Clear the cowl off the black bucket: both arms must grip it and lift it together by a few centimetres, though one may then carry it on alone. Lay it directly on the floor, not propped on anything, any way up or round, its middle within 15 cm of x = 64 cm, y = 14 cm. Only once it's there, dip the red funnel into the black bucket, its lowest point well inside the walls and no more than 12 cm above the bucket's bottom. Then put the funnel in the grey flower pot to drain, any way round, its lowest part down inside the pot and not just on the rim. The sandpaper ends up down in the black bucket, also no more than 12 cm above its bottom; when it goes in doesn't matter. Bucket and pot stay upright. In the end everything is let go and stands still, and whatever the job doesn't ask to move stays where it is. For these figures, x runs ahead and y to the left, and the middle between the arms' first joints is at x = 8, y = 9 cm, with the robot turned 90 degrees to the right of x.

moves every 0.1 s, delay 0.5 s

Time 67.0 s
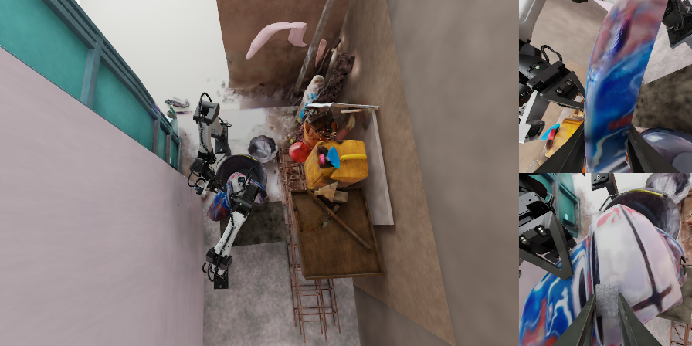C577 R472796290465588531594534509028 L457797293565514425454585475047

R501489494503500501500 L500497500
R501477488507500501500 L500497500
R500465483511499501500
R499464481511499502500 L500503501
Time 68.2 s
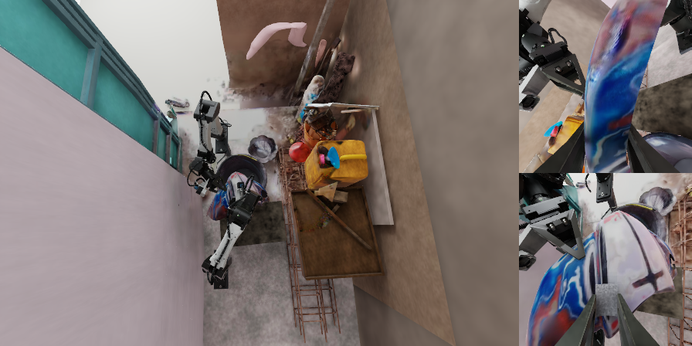C577 R473785284467586540594531511027 L457792294567510426454583470047

R498495501503499502500 L499509500503501500490
R498496500 L499505500
R499497500
R500498500
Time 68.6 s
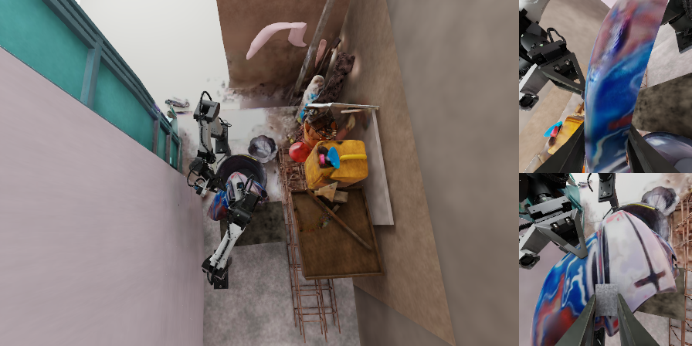C577 R472785284465585540594533512027 L457793293567511426454584471047

hold
hold
hold
hold
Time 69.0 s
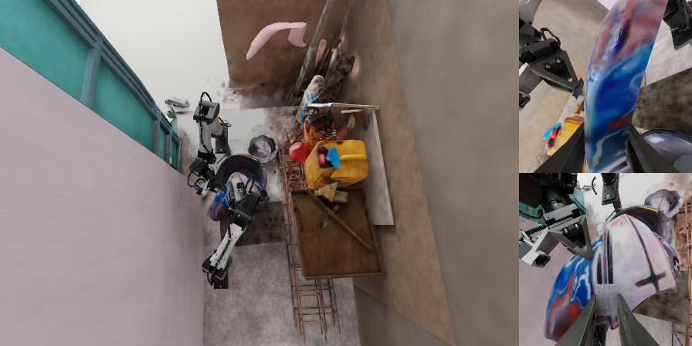C577 R472784284463583541593535514027 L457796294566513426454585474047

hold
L500498500
L500498500
L506499507503500499490
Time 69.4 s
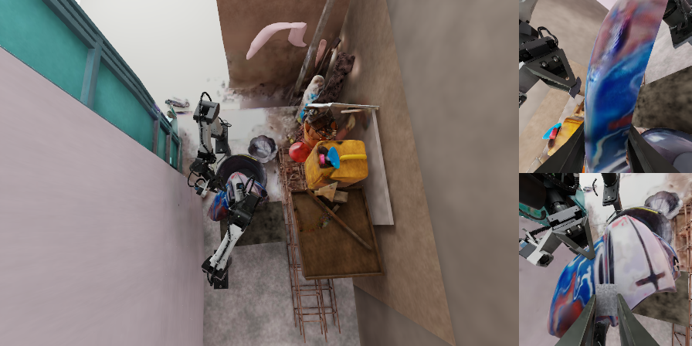C577 R472783284463583542593534514027 L457796294566513426455585475047

L512501514507499497490
L525505532515498495490
L537508548522496493490
L546513561528494494490
L546520565533493496490
L543526568534492502490
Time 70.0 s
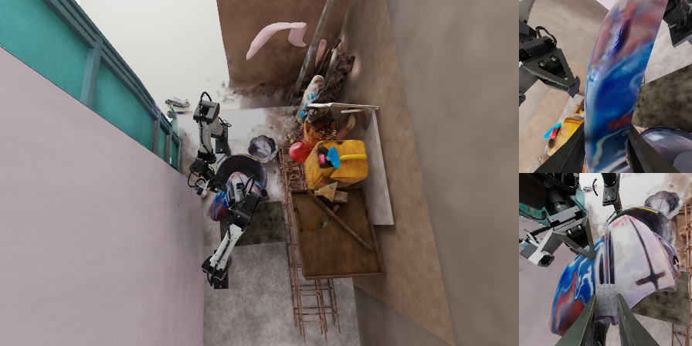C577 R471783284463583542593534514027 L457797294565515426455586478047

L540531570535490507490
L538529574531486514490
L536520575526483520490
L532508572517479524490
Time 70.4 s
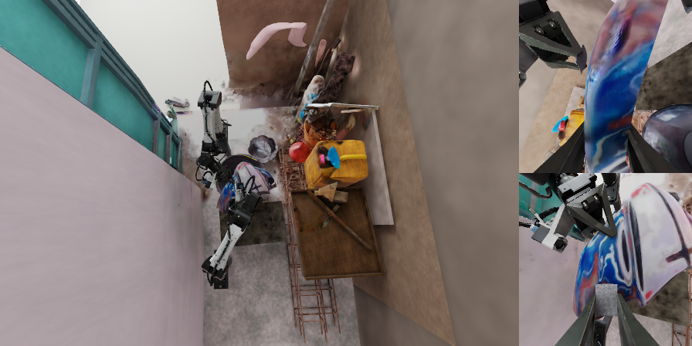C577 R471783284463583542593534514027 L471795310571524434458590487047

L527504569512476526490
L520511565509476528490
L516517563508476529490
R501507509498501498500 L513527561508477531490
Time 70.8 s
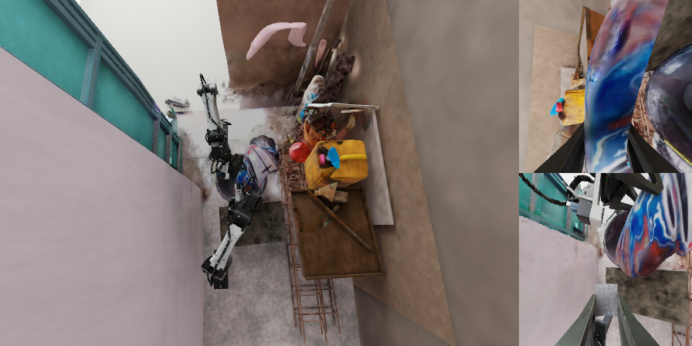C577 R471783284463583542593534514027 L488802335576552461445584505047

R502513518497503497500 L510532559506478532490
R503528538494505493500 L506537559504480533490
R504543556491507491500 L503540560501483533490
R507556567489509489500 L496544560498488533490
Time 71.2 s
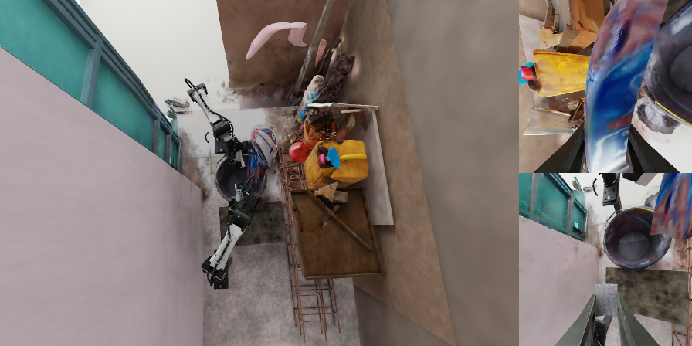C577 R471783284463583542593534514027 L497803354569571484428569493047

R511560569490511487500 L490547559495491533490
R513564561491513485500 L481548555490495532490
R513567555492513485500 L474549553486497531490
R512573545492512485500 L465548550481498529490
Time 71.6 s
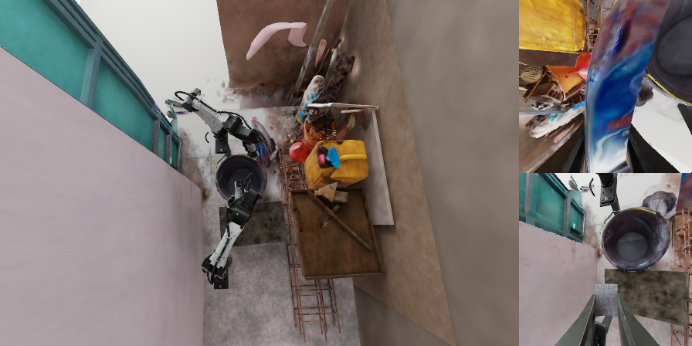C577 R470791293467587538595531510027 L503818378539592506414539466047

R512578540493511486500 L459547546477499527490
R512582533493511486500 L455545543473499524490
R511585529494510486500 L454542540470498521490
R509591523493509487500 L451539538468498520490
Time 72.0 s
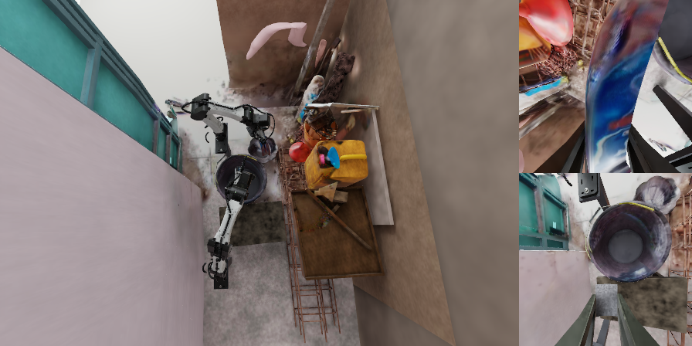C577 R470812310479593529598522500027 L500835401508600501415507448047

R507595519493508489500 L449537535467498519490
R506596515495507490500 L446535528467498521490
R506595511496506491500 L442532522467499524490
R506594507497504493500 L438531515467500529490
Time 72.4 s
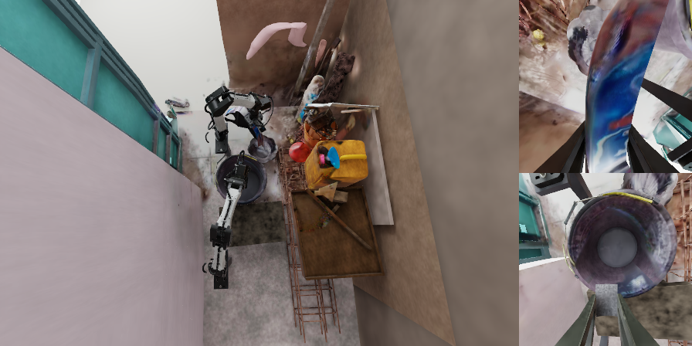C577 R471832318490596524599513492027 L490850419487597481424478439047

R505594507499503494500 L435529511467501532490
R504595504499502495500 L433525504469503535490
R503596502500502495500 L432520498469504537490
R503596501500502495500 L441511485471505534490
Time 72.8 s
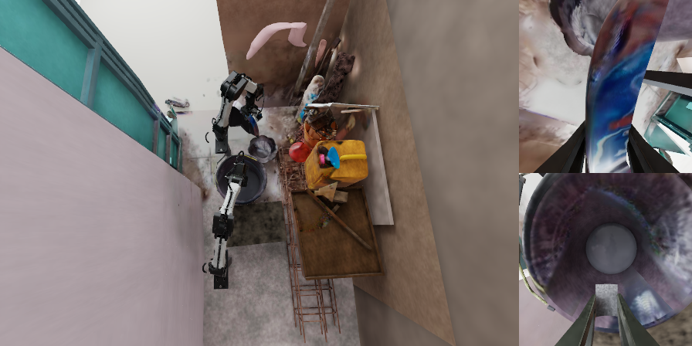C577 R472859322497598518599506486027 L480869440480589459434457438047

R503592505501501495500 L450504477472505530490
R504576509503501495500 L461495469475504523490
R503563509503501495500 L469490467477503518490
R502543505502501495500 L474481467479502514490
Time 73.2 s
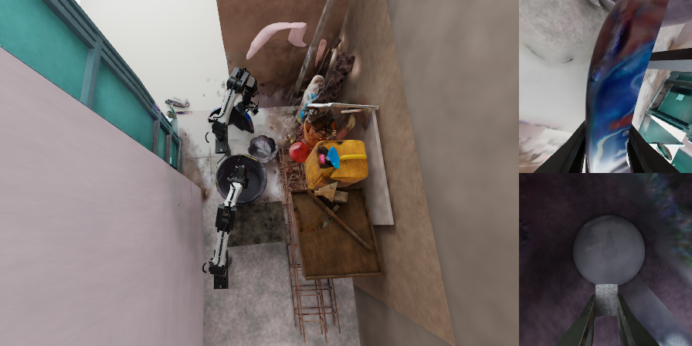C577 R472887322498599516599504484027 L468890456466578448448438441047

R502530504501501496500 L476477468480502512490
R501519501500501496500 L478475468480502512490
R501515500500501496500 L478475468480502512490
R500514496498501496500 L478475468480502512490
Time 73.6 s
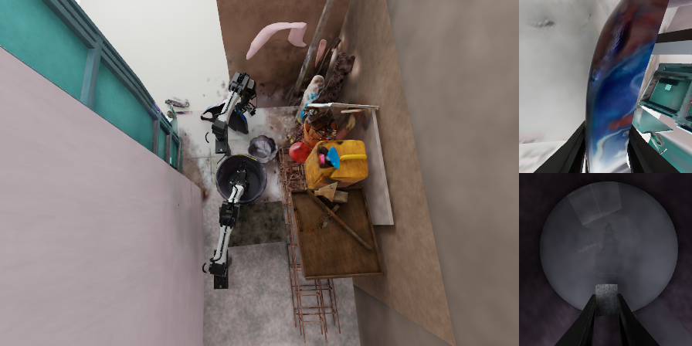C577 R473912322499599516599504484027 L462900458454569444457427447047

R500515494498500496500 L478475468480502512490
R500515494497500497500 L480474469481501511490
R500515494497500497500 L483472472482501510490
R499514493497500497500 L486470476484501509490
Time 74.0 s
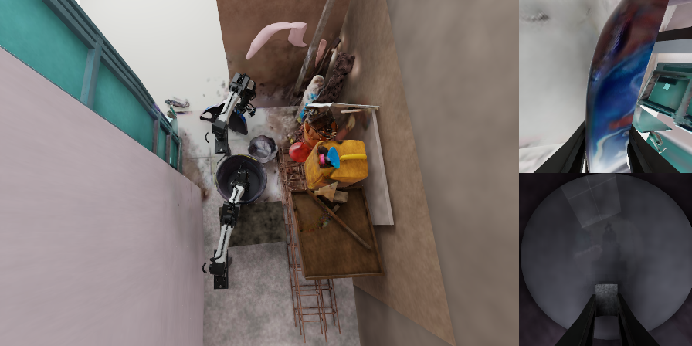C577 R473916325500598519599503484027 L461900458453568444458427447046

R499510491497500498500 L489472478485500508490
R500504494 L491474480486500506490
R500502496 L492477482488500505490
R501502496 L494481485490500504490
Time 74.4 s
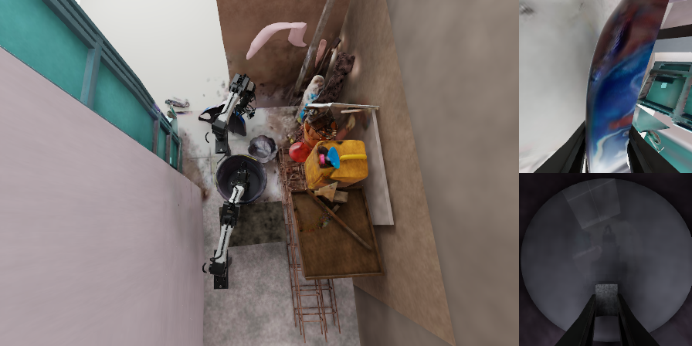C577 R473918325501598519599502484027 L458901456450564441460423451046

R500502496 L495484488492499504490
R500502496 L498487493494499502490
R500501497 L499491496496499501490
L500495499
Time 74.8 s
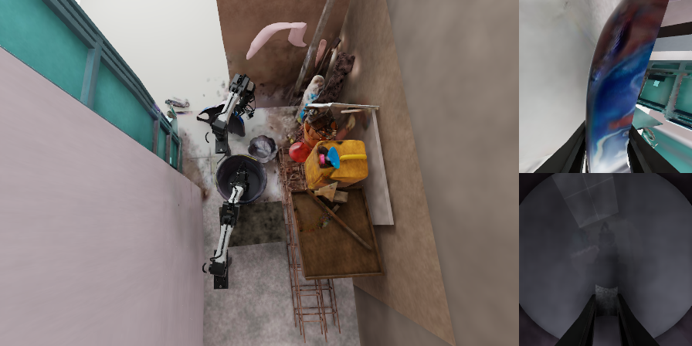C577 R473919324503598518599500484027 L457898453447558438462419456046

R501498501 L501498500
R501498501 L502500501
R500498502 L502501502
R500498503 L502501502
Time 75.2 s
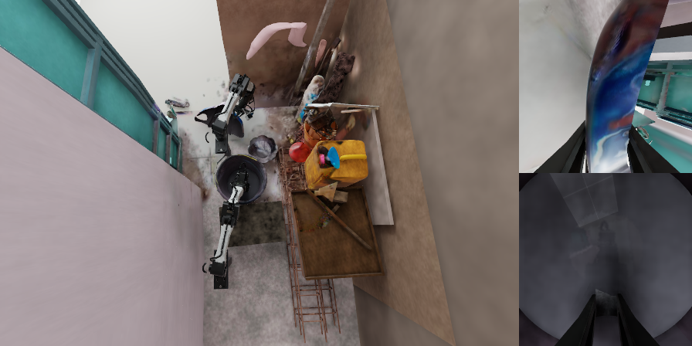C577 R473920323503599517599500484027 L455895450446553434464415461046

R500498503 L502501502
R500498503 L502501502
R500498503 L502501502
R500498503 L502501502
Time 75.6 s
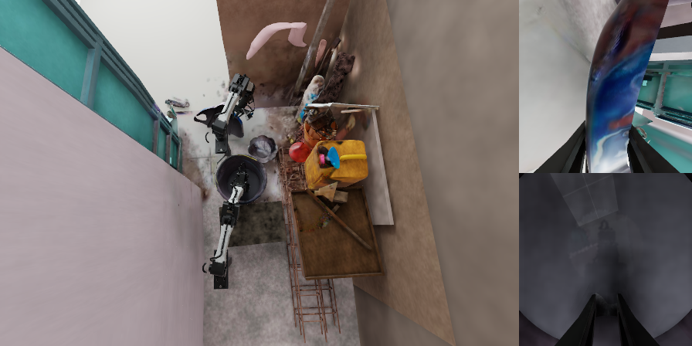C577 R473920323503599517599500484027 L455894450446552434465414462046

R500498503 L502501501
R500498503
R500498503
R500498503
R500498502
hold
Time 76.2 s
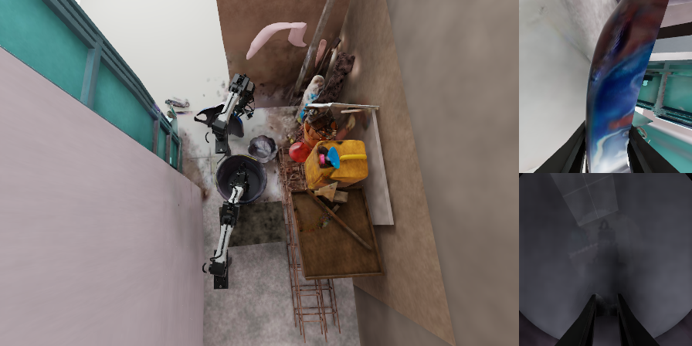C577 R473920323503599517599500484027 L455894451446552434465415461046

hold
hold
R499500499500500500504 L500507500500501500504
L500513500
L500522499
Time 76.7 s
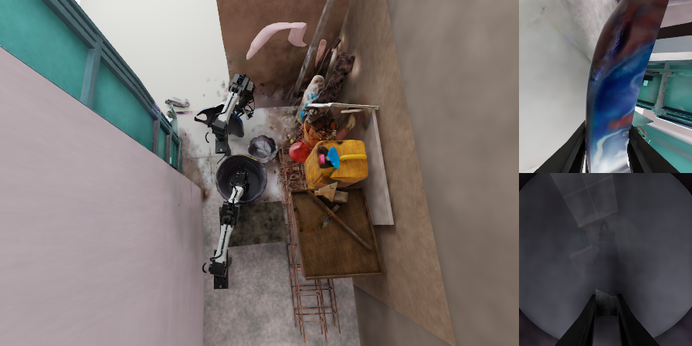C577 R473920323503598517599500484027 L455894450446552434465415461046

L498529496
L498527494
L498521495
R500499500500500500518 L499512497500500500540
R501498502501500500518 L500507500501500500540
